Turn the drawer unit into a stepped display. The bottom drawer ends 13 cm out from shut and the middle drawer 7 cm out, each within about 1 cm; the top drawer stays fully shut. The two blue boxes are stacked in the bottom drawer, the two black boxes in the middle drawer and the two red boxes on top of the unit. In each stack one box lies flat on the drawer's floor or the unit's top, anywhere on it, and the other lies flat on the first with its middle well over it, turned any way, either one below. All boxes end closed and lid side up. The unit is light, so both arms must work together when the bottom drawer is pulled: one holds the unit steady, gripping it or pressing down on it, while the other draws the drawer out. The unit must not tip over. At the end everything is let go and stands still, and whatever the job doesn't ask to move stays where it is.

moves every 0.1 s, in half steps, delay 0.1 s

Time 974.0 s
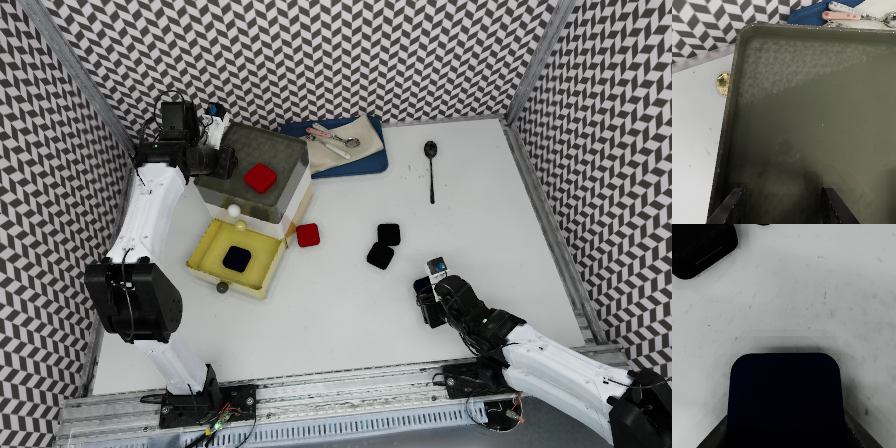C560 R553734336478575563594498535057 L435681398517578560596500473043

R500482500500498500490 L497558486480500502500
R500464500500494500490 L497558486480500502500
R488444501500488500490 L498560484478500502500
R472430501500482500490 L498560484478502502500
R443432502500474500490 L498560484478500502500
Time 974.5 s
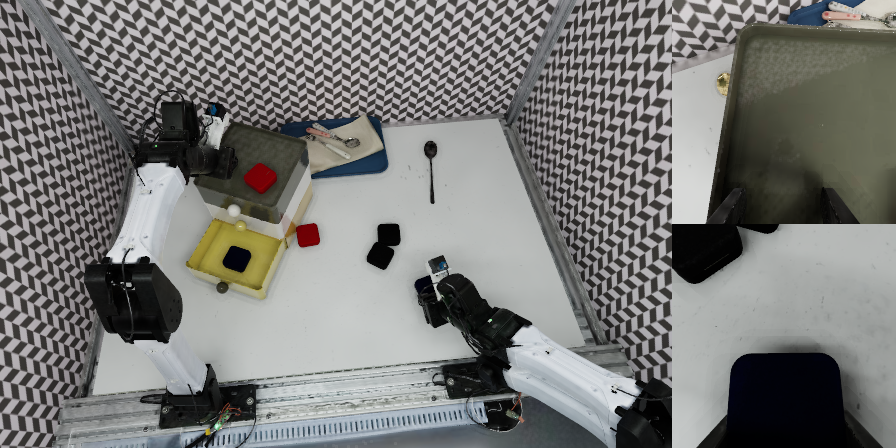C560 R552730336476574563593499537057 L435681398517578560596500473043

R426446499498470500490 L499558486480500502500
R422462496498470498490 L497558486480502502500
R418458500500472502490 L497558486480502502500
R411448505504472504490 L498560484478502502500
R401438510505472509490 L500560484478502502500
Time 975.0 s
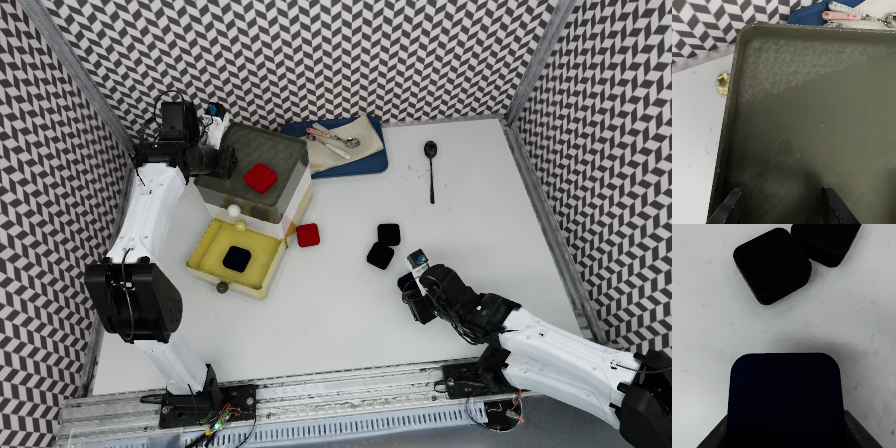C560 R541724335470578555586497552057 L435681398517578560596500473043

R423448510507478509490 L499560486480502502500
R423452510507478511490 L499558486480502502500
R417452508507476511490 L497558486480500502500
R397446508505470509490 L498560484478500502500
R415450508505476511490 L498560484478502502500
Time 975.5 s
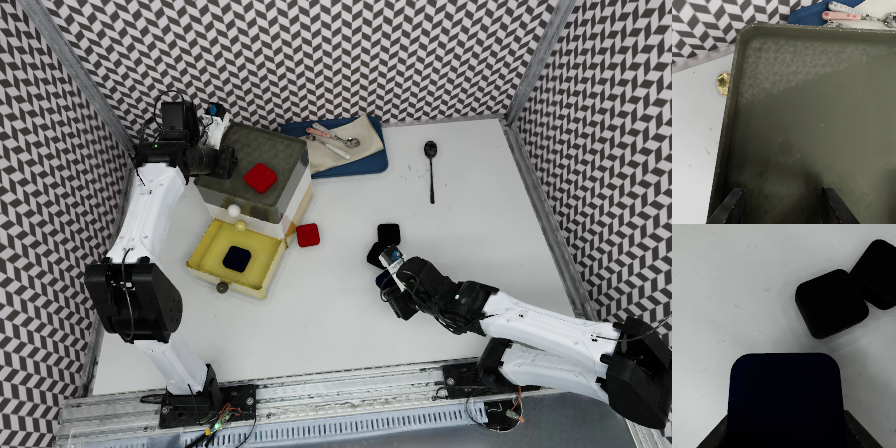C560 R528719335463578550578496563057 L435681398517578560596500473043

R415450508507476511490 L498560484478502502500
R413456507505476511490 L497558486480500502500
R397454506505472509490 L499558486480502502500
R417458508505478511490 L497558486480502502500
R415458506505478511490 L497560486478500502500
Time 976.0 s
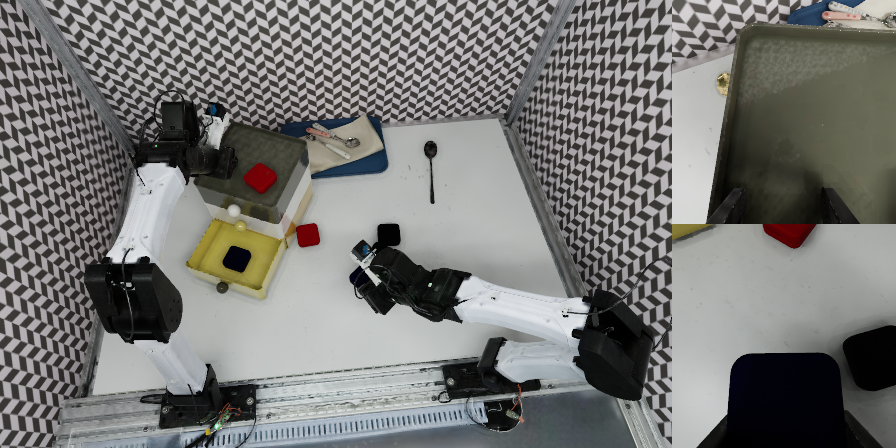C560 R513714336457578545569497572057 L435681398517578560596500473043

R411462505505476509490 L498560484478500502500
R393460506503472508490 L497560486478500502500
R415464504503478508490 L497558486480500502500
R415466504503478510490 L497558486480502502500
R411468501503476508490 L497558486480500502500
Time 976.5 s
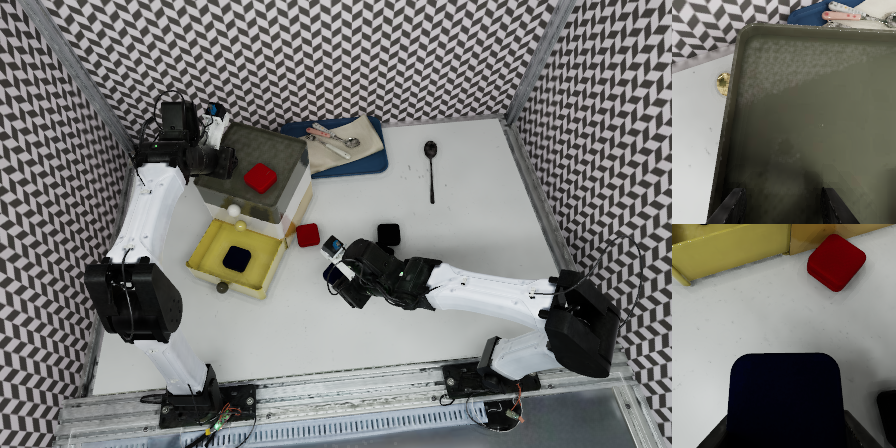C560 R499711337451578540561497579057 L435681398517578560596500473043

R395468504503474508490 L497560486478500502500
R417472502503478508490 L498560484478500502500
R419472504503480508490 L498560484478500502500
R415474506501478506490 L497558486480500502500
R395472510501476506490 L497558486480502502500
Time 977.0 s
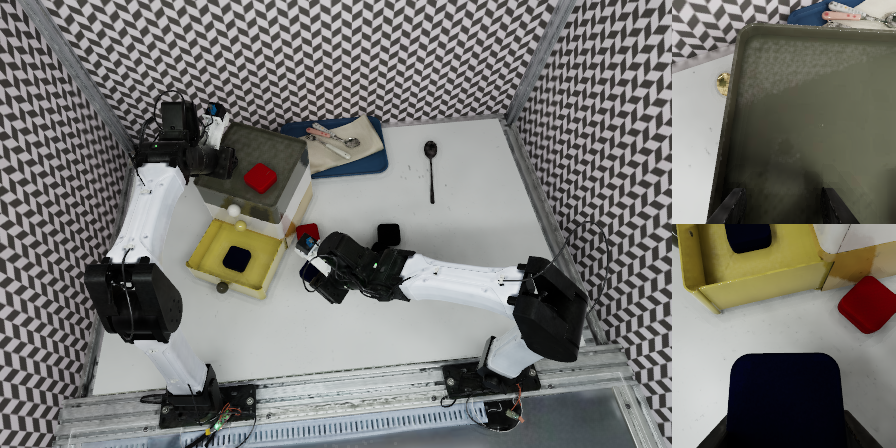C560 R486709338447577535553497585057 L435681398517578560596500473043

R419478502501480506490 L497560486480500502500
R425484503502480504490 L498560484478500502500
R425486509500480502490 L498560484478502502500
R404482519500478504490 L498560484478500502500
R427486511500482504490 L499560486480502502500
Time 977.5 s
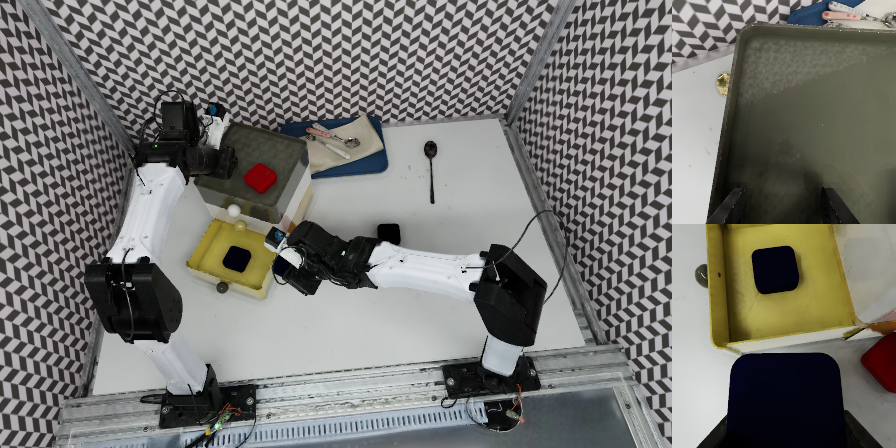C560 R470707341443576531545497589057 L435681398517578560596500473043

R436492516500484502490 L497558486480500502500
R435496524500484502490 L497558486480500502500
R416494538500484502490 L498560484478500502500
R439496530500488502490 L498560484478502502500
R449512527498490502490 L498560484478502502500
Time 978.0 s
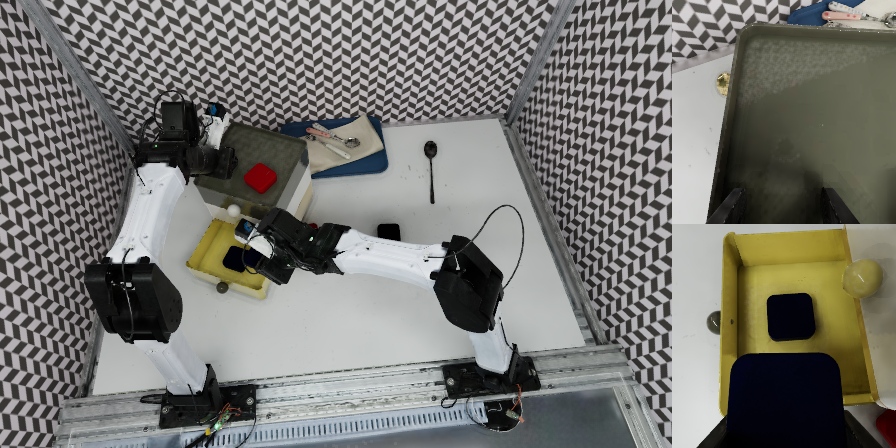C560 R455707346440575527538497592057 L435681398517578560596500473043

R457522528498490500490 L497558486480500502500
R449524533500490502490 L499558486480502502500
R451526529500492502490 L497558486480502502500
R470516517500492502490 L498560484478500502500
R475510514500494504490 L498560484478500502500
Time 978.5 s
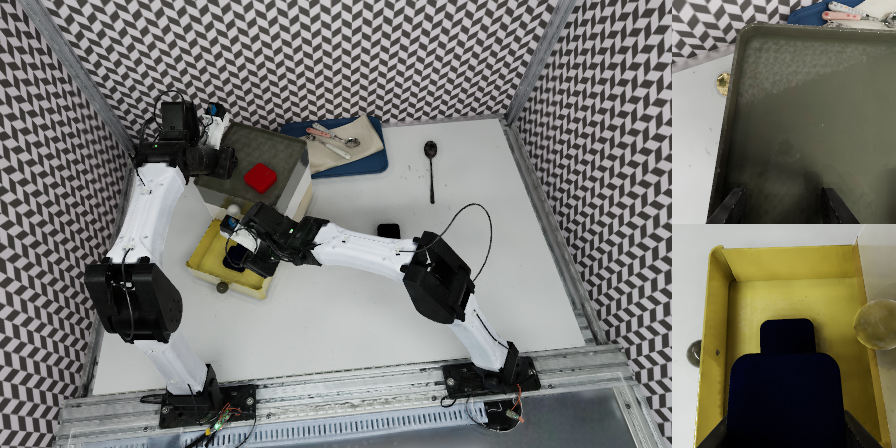C560 R447713351441577525536497593057 L435681398517578560596500473043

R479506512500494504490 L498560484478502502500
R475508514499494506490 L497558486480500502500
R477512514500494504490 L499558486480500502500
R479512512500496504490 L497558486480500502500
R479508514501496506490 L498560484478502502500
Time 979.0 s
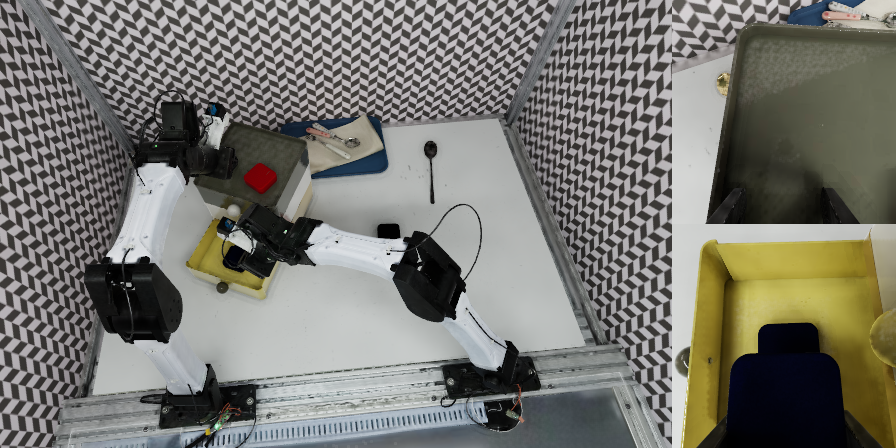C560 R445716352441577524535498594057 L435681398517578560596500473043

R479506514501496506490 L498560484478500502500
R476504516501496508490 L498560484478500502500
R477500514501496508490 L497558486480500502500
R481494512501496508490 L497558486480500502500
R483488512501496508490 L497558486480500502500
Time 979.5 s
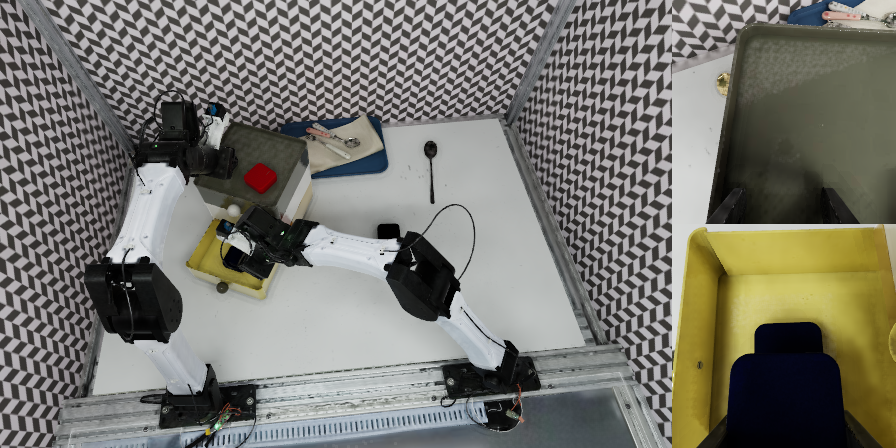C560 R444720352442578524535498594057 L435681398517578560596500473043

R483486512501496508490 L498560484478502502500
R483486512501496508490 L498560484478500502500
R483488510501496508490 L498560484478502502500
R485492511501496506490 L497558486480502502500
R485492509501496506490 L497558486480500502500
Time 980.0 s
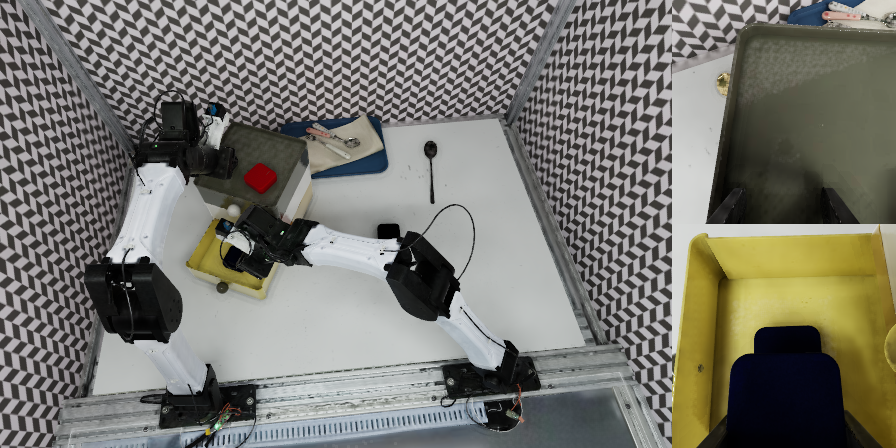C560 R443719353441578524535498594057 L435681398517578560596500473043

R485492509501496506490 L499558486480502502500
R485492509501496506490 L497560486478500502500
R485492509501496506490 L498560484478500502500
R485492509501496506490 L498560484478502502500
R485492509501496506490 L497558486480502502500
R485492509501496506490 L499558486480502502500
R489494509501496506490 L499558486480502502500
R493496507 L497558486480500502500
R496498504 L500560484478502502500
R496498500 L498560484478502502500
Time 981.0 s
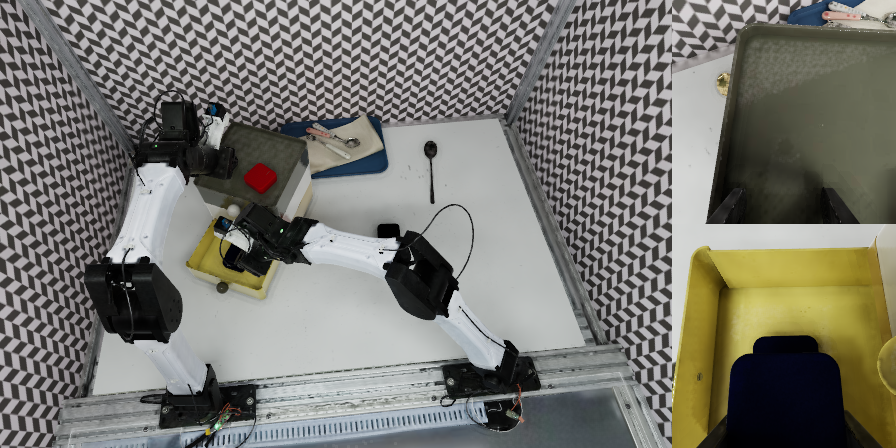C560 R442718354440576524534498594057 L435681398517578560596500473043

L498560484478500502500
L497558486480500502500
L497558486480500502500
R494504499 L497558486480502502500
R490510501 L498560484478502502500
R488514503 L498560484478500502500
R486514503 L500560484480502502500
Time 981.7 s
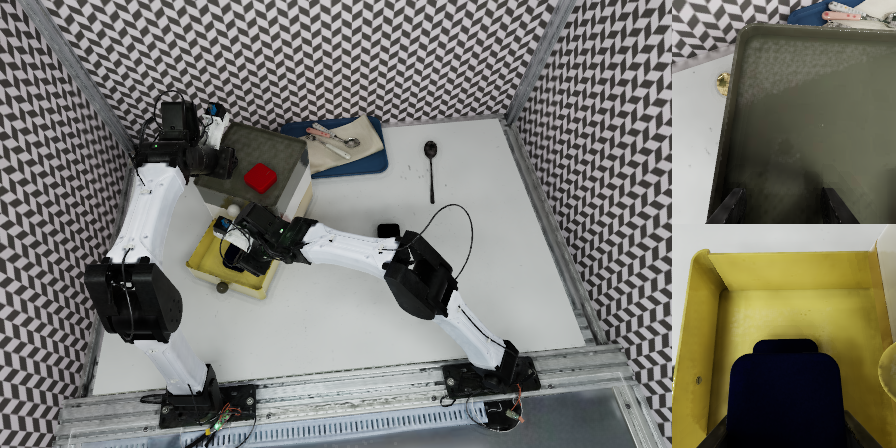C560 R441719354439576523534498594057 L435681398517578560596500473043

R486510503 L499558486480502502500
R486508503 L497560486480500502500
R487508505 L498560484478500502500
R487512505 L498560484478500502500
R489514505 L498560484478500502500
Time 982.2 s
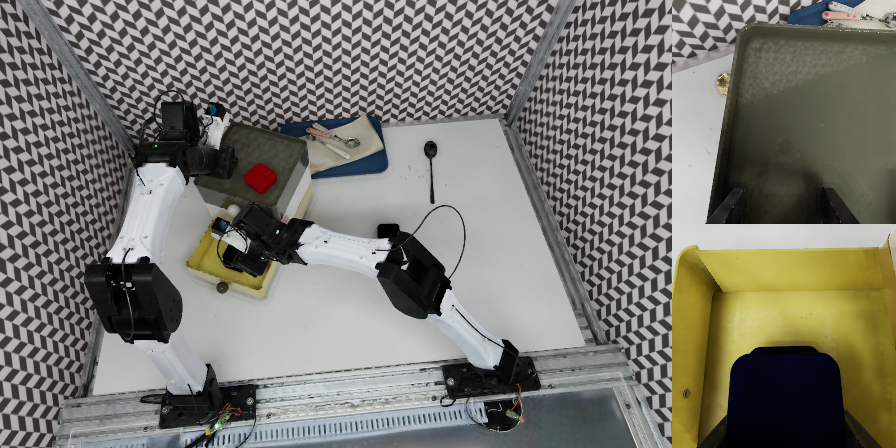C560 R439722355439576523534498594057 L435681398517578560596500473043

R488514503 L499560486480502502500
R492508503 L497558486480502502500
R494508501 L497560486480500502500
R496508500 L498560484478500502500
R498512500 L498560484478502502500
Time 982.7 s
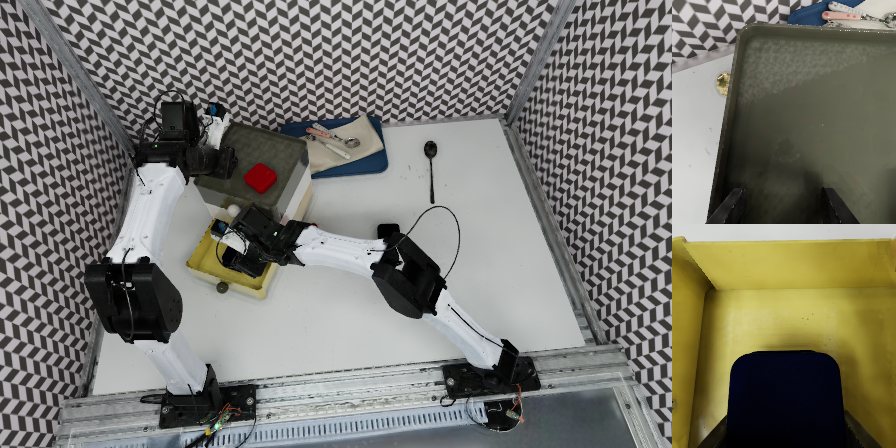C560 R438724356439576523534498594057 L435681398517578560596500473043

R500520498 L498560484478502502500
R504530496 L497560486480500502500
R507532495 L499558486480502502500
R509534493 L497558486480500502500
R511534493 L498560484478500502500
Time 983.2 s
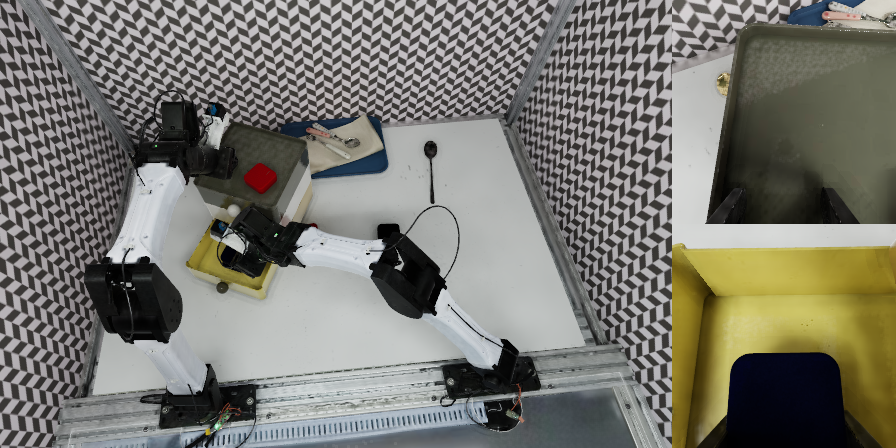C560 R437725356438574524534498594057 L435681398517578560596500473043

R511534493 L498560484478500502500
R500500500500500500490 L498560484478502502500
R500500500500500500490 L497558486480502502500
L499558486480500502500
L499558486480502502500
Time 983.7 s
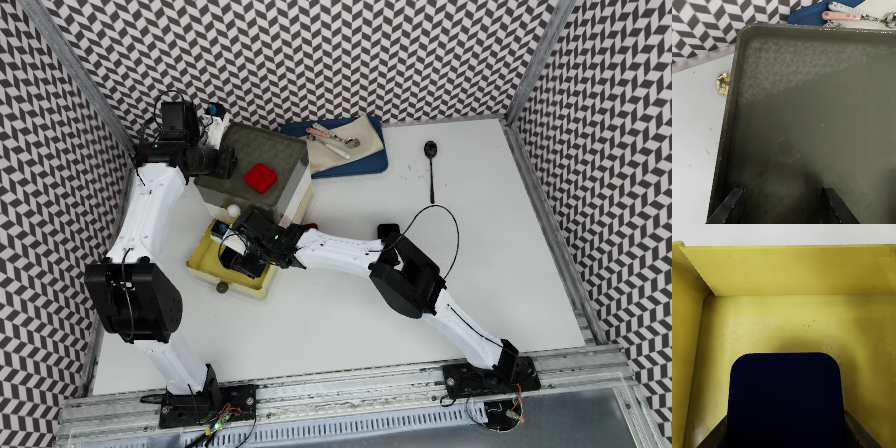C560 R437726356436573524533498594057 L435681398517578560596500473043

R502500500500500500517 L498560484478502502500
R502502500500500498517 L498560484478500502500
R500502498500500498515 L498560484478500502500
R500502498 L499558486480502502500
L497558486480502502500
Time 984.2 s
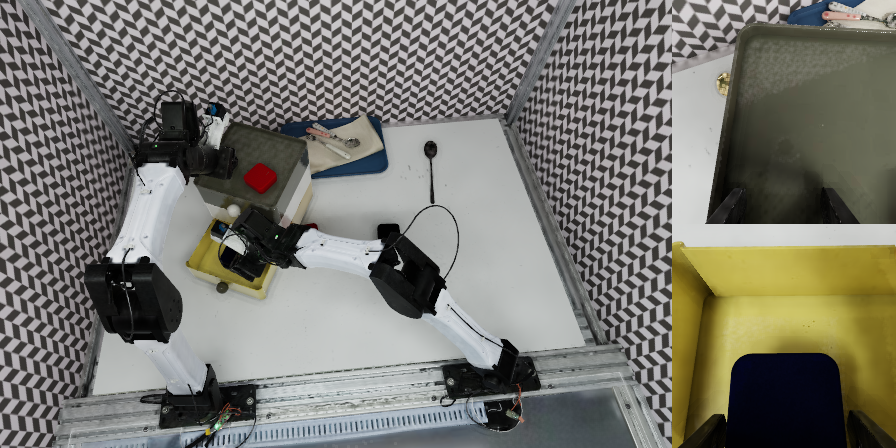C560 R437726356436573524533498594072 L435681398517578560596500473043

R502504500 L497558486480500502500
R513488495 L497560486480500502500
R523472492500500500500 L498560484478500502500
R537448488 L498560484478502502500
R550420483500502502500 L498560484478500502500
R563382474505504513500 L497558486480500502500
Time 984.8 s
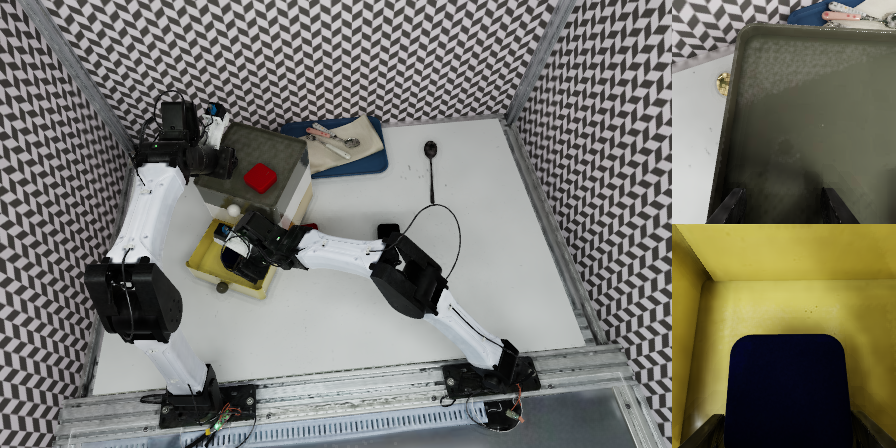C560 R440727355438575523533498594072 L435681398517578560596500473043

R578366465508504521500 L497558486480500502500
R588392466509506527500 L497558486480502502500
R583420476511508531500 L498560484478502502500
R578446484511510533500 L498560484478500502500
R553460495507508527500 L500560484478502502500
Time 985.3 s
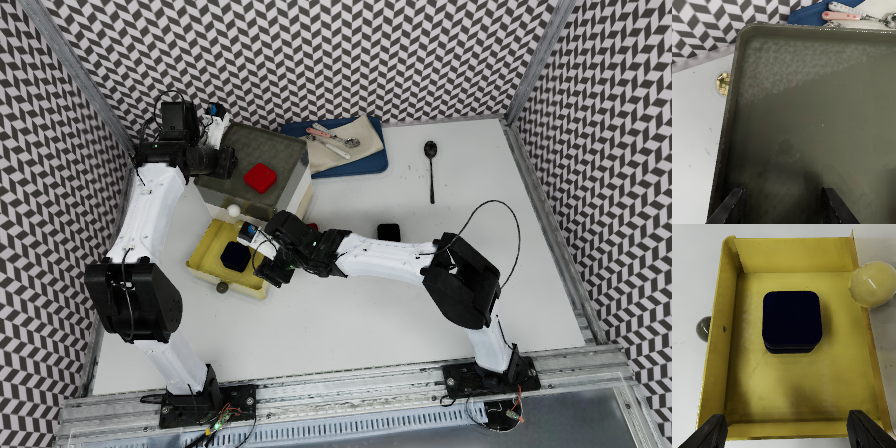C560 R456712348433569527535497594072 L435681398517578560596500473043

R549464517507508527500 L497558486480502502500
R549462537509506527500 L499558486480502502500
R568474545508506525500 L497558486480500502500
R551472535508504521500 L497560486480500502500
R540472538508500519500 L498560484478502502500
